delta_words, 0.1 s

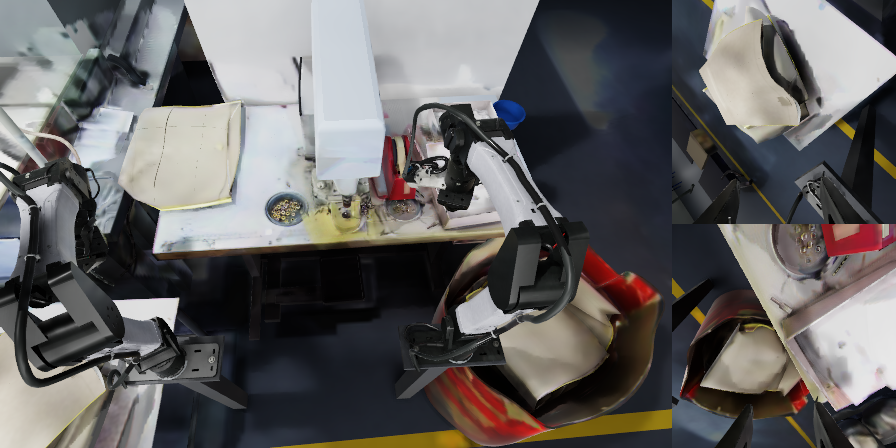R 263 704 491, 15 97 17, 31 -22 92, 39. L -528 698 314, -47 84 -26, 65 53 54, 52. Camera 878, 0 85 52, 100 0 0

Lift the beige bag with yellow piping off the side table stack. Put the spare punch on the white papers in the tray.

R left 2 down 43 away 6 tipnear 6 ccw 24 tipright 13 close 13 L left 42 down 42 near 42 tipnear 10 ccw 16 tipleft 14 close 8
